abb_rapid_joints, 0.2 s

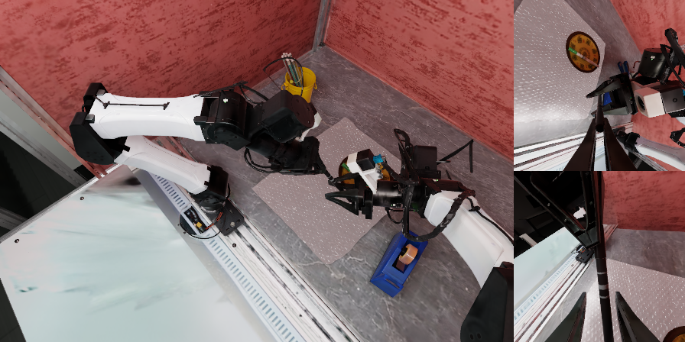R joints 41 114 79 -33 -70 -54, 206 87 152, -52 79 -33, 85 48 -20, 39. L joints -44 45 47 -44 -1 -70, 188 129 218, 54 -49 -68, 23 -69 69, 10. Camera -99 -10 738, 31 37 -87, 75 -66 -2
T_ROB_R: MoveAbsJ [41.4,113.7,78.8,-32.6,-69.9,-54.3], vmax, fine, tool0;
T_ROB_R: g_MoveTo 39.2;
T_ROB_L: MoveAbsJ [-43.8,45.4,47.3,-44.0,-1.3,-70.3], vmax, fine, tool0;
T_ROB_L: g_MoveTo 10.1;

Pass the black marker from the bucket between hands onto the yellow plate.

T_ROB_R: MoveAbsJ [41.9,112.3,79.2,-30.9,-68.1,-54.6], vmax, fine, tool0;
T_ROB_R: g_MoveTo 40.0;
T_ROB_L: MoveAbsJ [-43.8,45.4,47.1,-44.0,-1.4,-70.3], vmax, fine, tool0;
T_ROB_L: g_MoveTo 0.0;
